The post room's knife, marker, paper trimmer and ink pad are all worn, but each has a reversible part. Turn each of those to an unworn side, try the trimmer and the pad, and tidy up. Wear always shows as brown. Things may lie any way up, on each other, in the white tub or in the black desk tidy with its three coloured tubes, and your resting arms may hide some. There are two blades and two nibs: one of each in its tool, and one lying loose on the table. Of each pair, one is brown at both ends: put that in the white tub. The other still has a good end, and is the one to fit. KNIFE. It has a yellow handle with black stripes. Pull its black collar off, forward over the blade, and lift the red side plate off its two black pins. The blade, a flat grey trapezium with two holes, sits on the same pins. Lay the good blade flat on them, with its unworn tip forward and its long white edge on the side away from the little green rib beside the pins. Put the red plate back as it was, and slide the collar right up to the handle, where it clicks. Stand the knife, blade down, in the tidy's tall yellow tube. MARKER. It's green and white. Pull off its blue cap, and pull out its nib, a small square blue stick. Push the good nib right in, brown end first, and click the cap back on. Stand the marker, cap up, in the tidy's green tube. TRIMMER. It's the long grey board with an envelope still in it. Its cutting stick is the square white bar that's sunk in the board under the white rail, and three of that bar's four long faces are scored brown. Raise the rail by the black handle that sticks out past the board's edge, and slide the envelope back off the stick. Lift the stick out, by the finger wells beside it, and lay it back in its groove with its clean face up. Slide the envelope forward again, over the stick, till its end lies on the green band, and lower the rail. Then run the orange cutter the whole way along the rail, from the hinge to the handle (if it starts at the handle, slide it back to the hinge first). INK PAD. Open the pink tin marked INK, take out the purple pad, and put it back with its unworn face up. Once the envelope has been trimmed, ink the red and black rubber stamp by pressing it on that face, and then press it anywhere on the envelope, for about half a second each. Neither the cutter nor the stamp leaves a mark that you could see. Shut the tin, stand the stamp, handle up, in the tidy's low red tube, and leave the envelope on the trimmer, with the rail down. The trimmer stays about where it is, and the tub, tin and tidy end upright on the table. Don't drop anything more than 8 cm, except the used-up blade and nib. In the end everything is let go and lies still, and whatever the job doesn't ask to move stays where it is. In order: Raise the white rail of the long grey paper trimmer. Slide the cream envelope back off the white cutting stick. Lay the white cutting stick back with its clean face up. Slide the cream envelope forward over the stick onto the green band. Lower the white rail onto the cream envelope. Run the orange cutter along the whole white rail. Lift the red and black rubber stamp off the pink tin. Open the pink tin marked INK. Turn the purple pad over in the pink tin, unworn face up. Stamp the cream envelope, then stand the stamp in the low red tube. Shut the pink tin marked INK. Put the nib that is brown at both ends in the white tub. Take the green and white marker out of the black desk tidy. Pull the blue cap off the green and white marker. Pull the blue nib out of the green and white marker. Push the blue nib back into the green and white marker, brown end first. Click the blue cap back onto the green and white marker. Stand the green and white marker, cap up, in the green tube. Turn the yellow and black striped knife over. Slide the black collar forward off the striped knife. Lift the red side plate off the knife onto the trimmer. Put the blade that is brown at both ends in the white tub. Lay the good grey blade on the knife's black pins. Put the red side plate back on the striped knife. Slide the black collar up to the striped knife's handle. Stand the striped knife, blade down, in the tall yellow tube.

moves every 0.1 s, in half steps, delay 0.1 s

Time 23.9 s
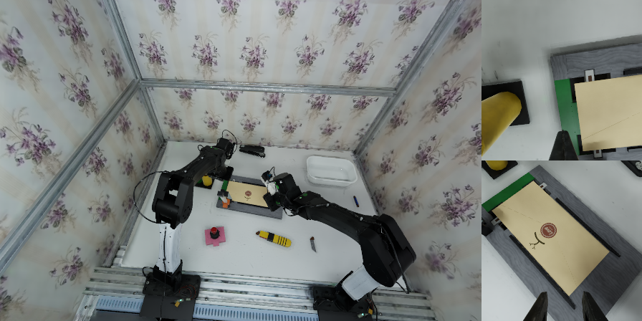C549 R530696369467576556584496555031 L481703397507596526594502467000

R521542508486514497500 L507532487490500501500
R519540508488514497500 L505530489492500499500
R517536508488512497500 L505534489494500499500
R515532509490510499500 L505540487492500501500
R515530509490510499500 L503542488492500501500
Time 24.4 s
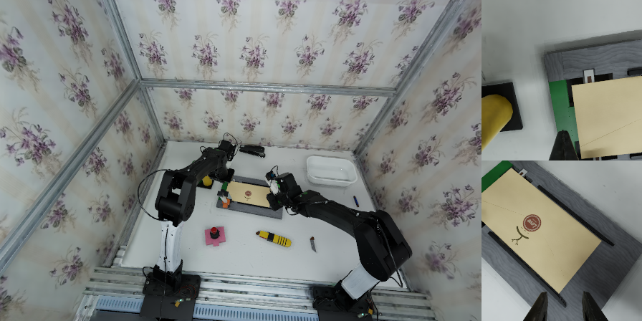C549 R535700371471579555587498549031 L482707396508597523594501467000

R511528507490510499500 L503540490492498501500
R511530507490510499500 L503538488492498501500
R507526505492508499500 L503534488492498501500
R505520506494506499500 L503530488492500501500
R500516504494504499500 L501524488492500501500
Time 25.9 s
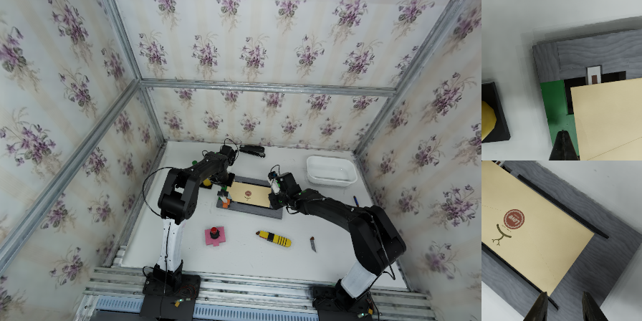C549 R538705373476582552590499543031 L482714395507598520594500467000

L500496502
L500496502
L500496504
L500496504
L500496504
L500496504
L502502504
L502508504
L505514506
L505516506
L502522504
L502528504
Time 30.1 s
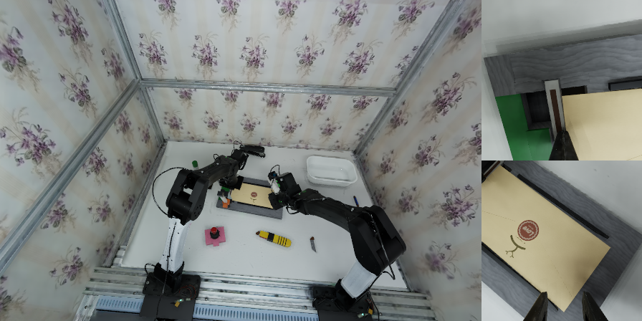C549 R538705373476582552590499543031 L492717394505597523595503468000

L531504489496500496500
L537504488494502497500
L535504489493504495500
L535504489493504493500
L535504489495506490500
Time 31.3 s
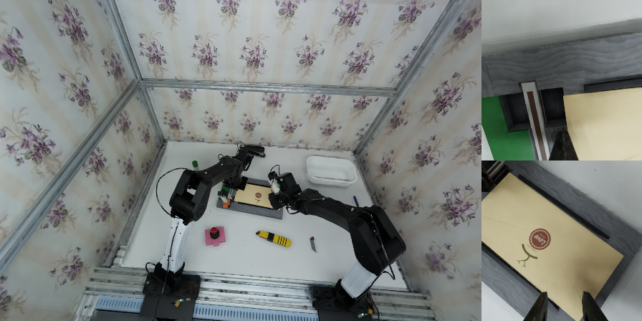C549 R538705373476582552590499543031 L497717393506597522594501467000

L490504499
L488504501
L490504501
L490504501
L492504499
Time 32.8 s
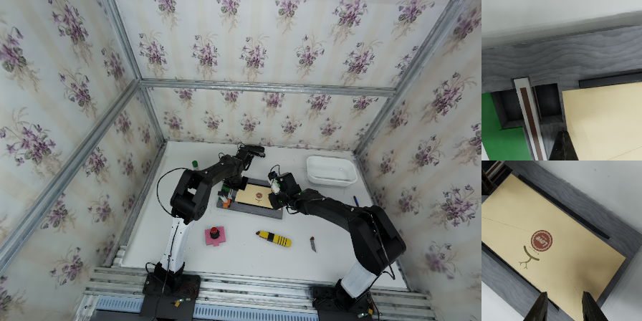C549 R538705373476582552590499543031 L497717391507598517594499467000

L494454517510500499500
L498456520512500499500
L498456522514500499500
L498456524514500497500
L500458522512500497500
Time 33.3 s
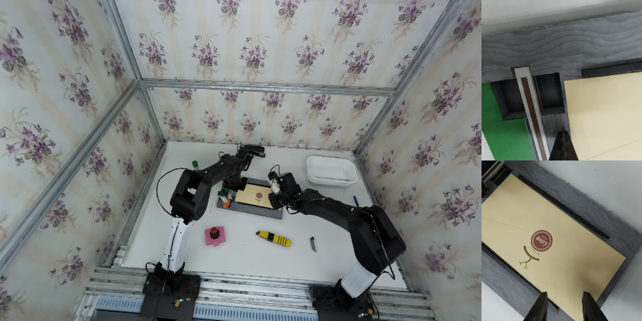C549 R538705373476582552590499543031 L496716390506599515595500467000

L500462518512500497500
L501466512510500499500
L501474506508502499500
L500482504
L500492502
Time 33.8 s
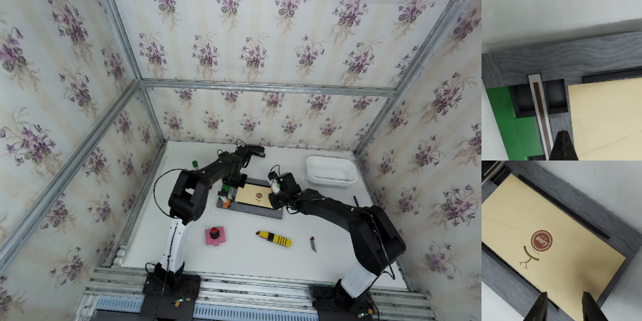C549 R538705373476582552590499543031 L496712392507598519595500468000

hold
L500504500
L502504500
L502504500
L502504500
L502504500
L502504500
L502504500
L502504498
L500504498
L493504511498494500526
L488506521496488502526
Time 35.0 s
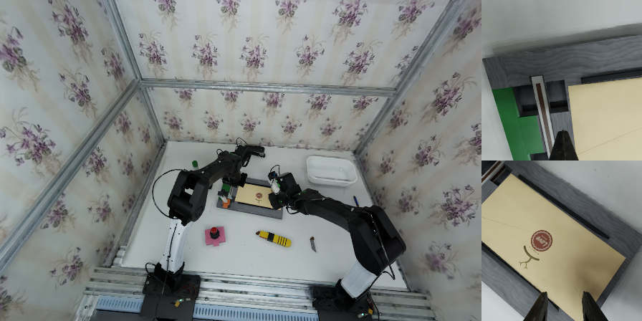C549 R538705373476582552590499543031 L496711393507598521595500467004

L487506527494484503518
L484514522494486503500
L477526510488486505500
L476530504486486505500
L479528508488486505500
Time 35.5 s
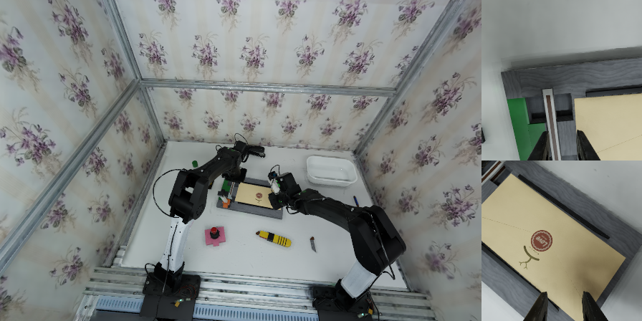C549 R538705373476582552590499543031 L496708398507597523596500472026

L479526510488486505500
L479524510488484505500
L481524510490486505500
L482526502490488505500
L485526495490492505500
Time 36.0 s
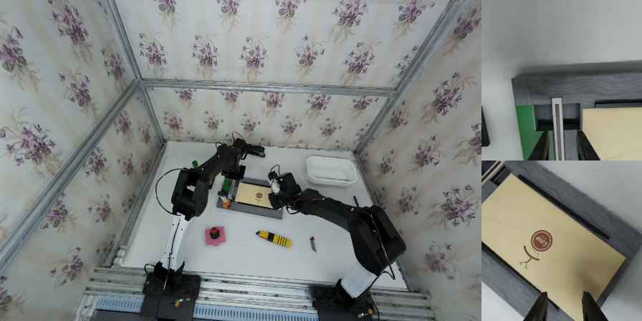C549 R538705373476582552590499543031 L494708401506597522597500477026

L487526495490492503500
L490524497492494503500
L490524497492494503500
L492522497492496503500
L494514497494496503500
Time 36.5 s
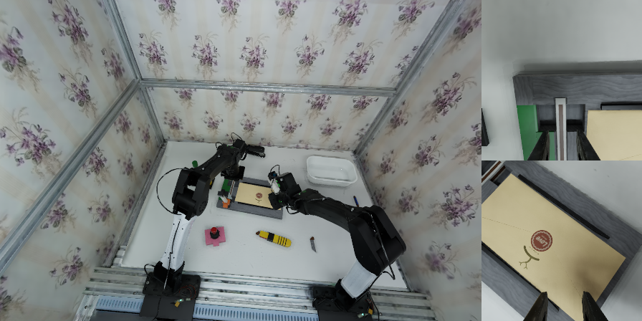C549 R538705373476582552590499543031 L493710401504598519598500479026

L498504498
hold
hold
hold
hold
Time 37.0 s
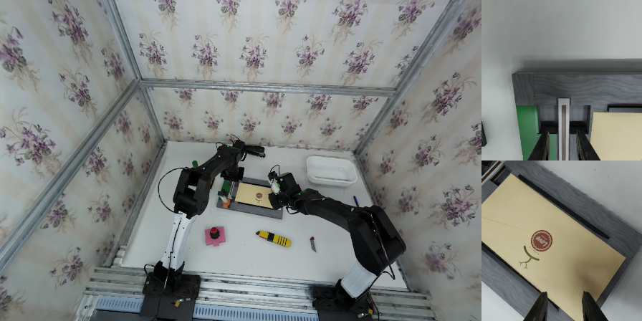C549 R538705373476582552590499543031 L493712400503598517598501481026

hold
L500518504
L499536508
L499546508
L498554504
L496546498
L498530498
L498518500
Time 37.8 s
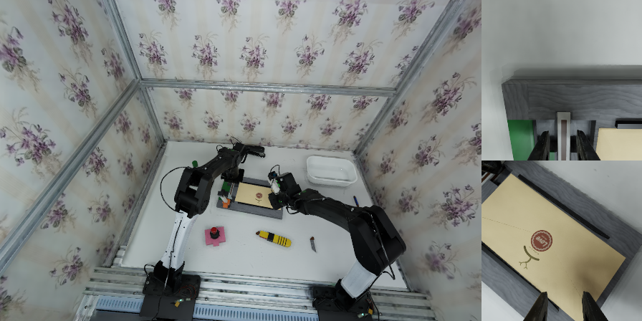C549 R538705373476582552590499543031 L493717401503598518598500481026

L498516500
L498516498
L496516496
L496514496498502500495
L498510496498502500495
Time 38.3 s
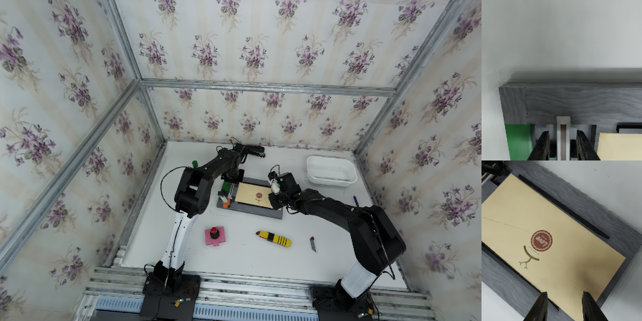C549 R538705373476582552590499543031 L493718401503598518598500481025

L498506500500500498495
L500504500500502498495
L502502498498502498495
L504498500500502498495
L504496500500502498495
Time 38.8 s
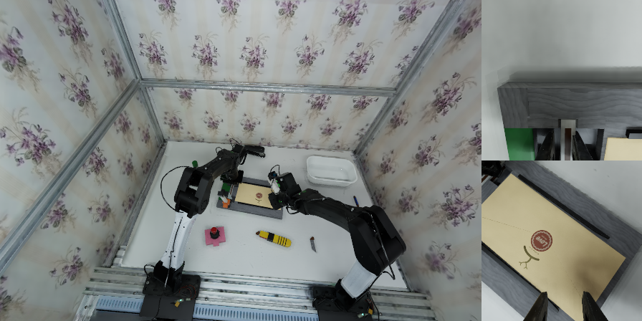C549 R538705373476582552590499543031 L492719401503598518598500481016

L504496500500500498495
L502498500500500500495
L502496500500500500495
L502496500500500500495
L500498500500500500495
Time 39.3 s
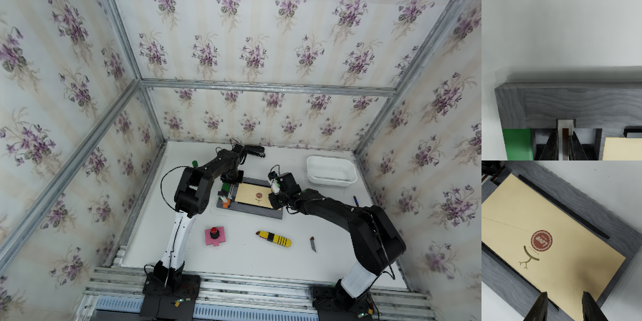C549 R538705373476582552590499543031 L492719401504598517598500481011

L500490500500500500508
L500482500
L500476500
L502468500
L500458500
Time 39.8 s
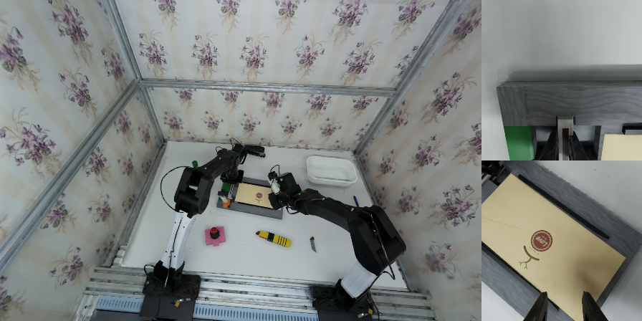C549 R538705373476582552590499543031 L492718401504598517598500480011

L500448500
L500454500
L500464500
L500474498
L500476498
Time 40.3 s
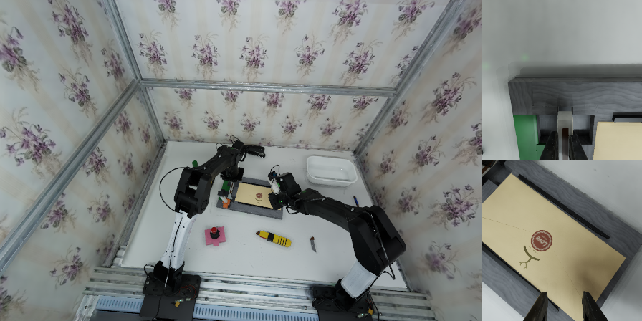C549 R538705373476582552590499543031 L492714401503599516598500480011

L502476502
L502476502
L502476504
L502478504
L502478504
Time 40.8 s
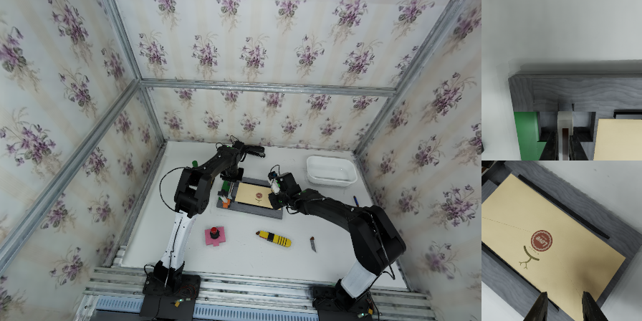C549 R538705373476582552590499543031 L492714401503599515598500480012

L502480504
L502484504
L502492502
hold
L500506498
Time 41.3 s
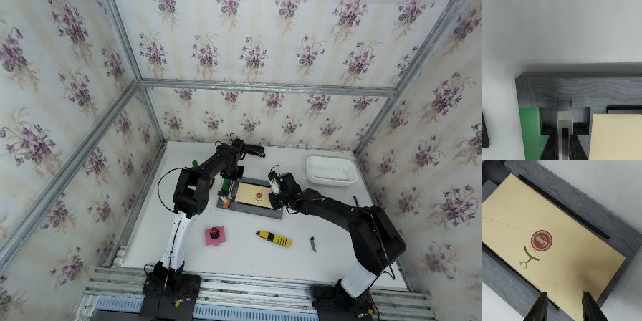C549 R538705373476582552590499543031 L492711401504598518598500480012

L500506498
L500506498
L500506498
L500506498
L500506498
L500504498
L500504498
L500504498
R511498493507494491500 L478484502
R521494488514488483500 L456462504498498500500
R523494488516488480500 L456460504
R515482487524484476500 L445440511500496498500
R503470492532480473500 L445428515502496496500
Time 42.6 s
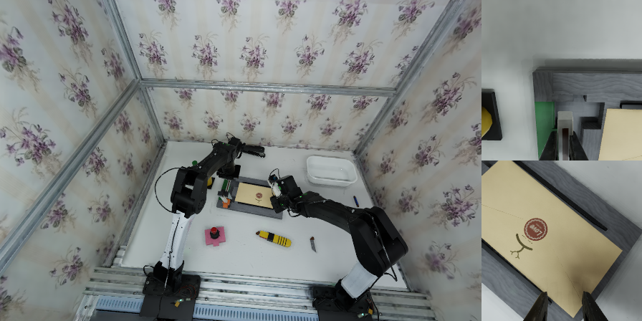C549 R540707370480582553588492546031 L487709402503599516599500483012

R497472492528482479500 L461440512
R495472492530480475500 L463444510502498496500
R495470494533480471500 L465448507499496494500
R491470489537478466500 L469450513497492492500
R487468487539476464500 L468448519497488490500
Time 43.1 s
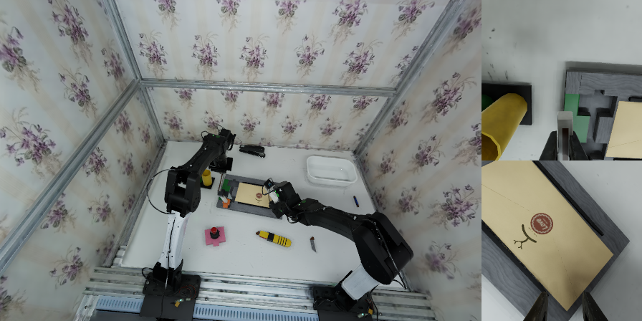C549 R539705368485577562579472555031 L479699405504598517599498488012

R487466491541476464500 L480462520493480487500
R487464493543478464500 L491492515487474485500
R487462493543478464500 L512528503479472486500
R485460493543478464500 L527548491473470487500
R485458493543478466500 L541552484475470486500
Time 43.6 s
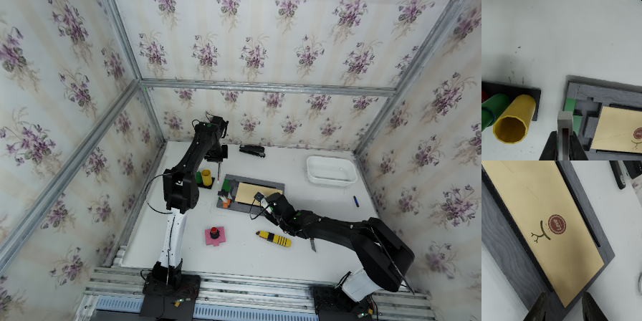C549 R535704363489567573558445560031 L477688411510597521599489501012

R483458494543478466500 L550544479479472486500
R483458492543478466500 L561540470483474488500
R481456492543478466500 L569544467483476488500
R479456492543478466500 L567542463485480489500
R479458490543478466500 L563524470493480489500
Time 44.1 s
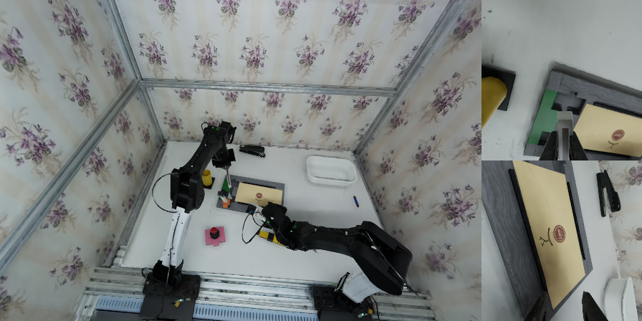C549 R531701360488554584532422554031 L486695406514598512597484517012

R479462490543480466500 L559512470497482490500
R479466488543480466500 L557498470501484490500
R479472490539480466500 L565490466503488490500
R481476490535482469500 L564490460503490492500
R485476493532486475500 L557494462503490492500
